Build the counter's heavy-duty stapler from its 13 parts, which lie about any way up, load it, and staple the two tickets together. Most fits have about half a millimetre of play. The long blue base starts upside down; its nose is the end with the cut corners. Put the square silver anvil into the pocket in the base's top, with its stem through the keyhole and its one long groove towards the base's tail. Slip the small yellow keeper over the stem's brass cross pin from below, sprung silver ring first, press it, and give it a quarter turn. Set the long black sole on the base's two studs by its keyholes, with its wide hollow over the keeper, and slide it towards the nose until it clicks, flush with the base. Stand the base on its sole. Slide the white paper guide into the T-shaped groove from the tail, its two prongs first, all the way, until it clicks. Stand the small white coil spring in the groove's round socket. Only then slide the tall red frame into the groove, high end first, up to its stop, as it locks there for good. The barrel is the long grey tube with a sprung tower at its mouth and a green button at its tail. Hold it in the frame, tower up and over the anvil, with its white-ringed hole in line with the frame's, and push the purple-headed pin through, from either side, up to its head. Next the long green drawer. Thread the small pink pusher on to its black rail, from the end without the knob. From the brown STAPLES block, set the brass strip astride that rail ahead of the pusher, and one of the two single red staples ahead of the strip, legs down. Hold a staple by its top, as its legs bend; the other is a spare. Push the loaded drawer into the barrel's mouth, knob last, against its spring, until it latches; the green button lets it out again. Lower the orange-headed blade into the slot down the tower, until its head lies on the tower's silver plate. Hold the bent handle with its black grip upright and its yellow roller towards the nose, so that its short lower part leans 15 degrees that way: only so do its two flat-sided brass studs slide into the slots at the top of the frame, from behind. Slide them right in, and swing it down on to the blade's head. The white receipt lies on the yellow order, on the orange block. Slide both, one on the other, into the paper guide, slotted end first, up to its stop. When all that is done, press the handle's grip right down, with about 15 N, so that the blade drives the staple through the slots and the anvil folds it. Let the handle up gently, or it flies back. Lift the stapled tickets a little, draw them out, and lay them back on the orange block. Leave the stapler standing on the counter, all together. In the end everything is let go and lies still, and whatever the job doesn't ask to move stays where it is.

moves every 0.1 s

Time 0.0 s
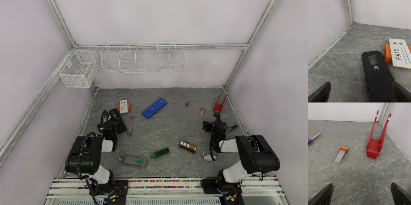C551 R599706377526540588596485479092 L421701377463535586592506538093

L503503497496496494461
L506505493492492487461
L510503492490489482479
L512497493490487479500
L511501490488487478500
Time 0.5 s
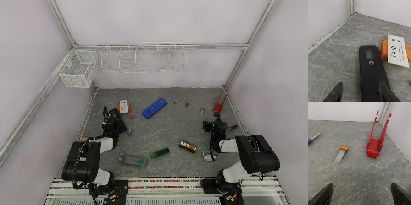C551 R599706377526540588596485479092 L425701376464548580589494544056

L511507486485487478500
L511510482483487478500
L514509482483487478500
L515506482484488478500
L516504482485488478500
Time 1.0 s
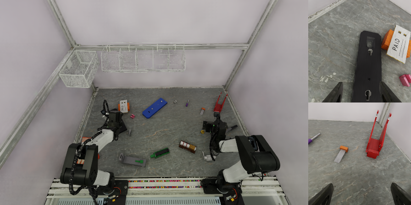C551 R599706377526540588596485479092 L429703373468570564578481559056

L515504481484487477500
L514504480484487477500
L515506480484487477500
L516509479482487478500
L516510479482487478500
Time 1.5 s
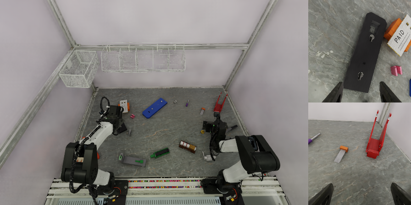C551 R599706377526540588596485479092 L434702369479583551564473571056

L515507480482487478500
L514505480483487477500
L515505480483487477500
L516505480482488477500
L517505480482488477500
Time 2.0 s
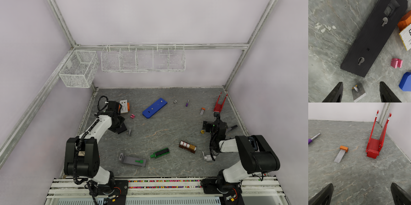C551 R599706377526540588596485479092 L439703366498594533544472585056

L517504481482488477500
L517504481482487477500
L517504482482487476500
L518503482482487476500
L518503483483488476500
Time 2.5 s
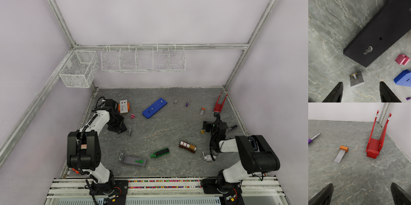C551 R599706377526540588596485479092 L443705363518597518524478595056

L518502485483488476500
L518502486483488476500
L518502487483488475500
L517503489484488475500
L517503490484488475500
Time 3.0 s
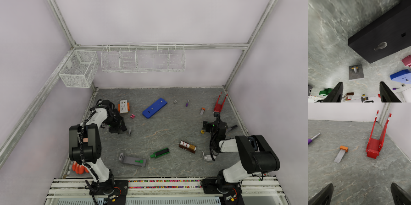C551 R599706377526540588596485479092 L447708361540591509506488599056

L517503493487491480500
L516503494491494485500
L514502495494496490500
L511501496495497492500
L511504493494498494500
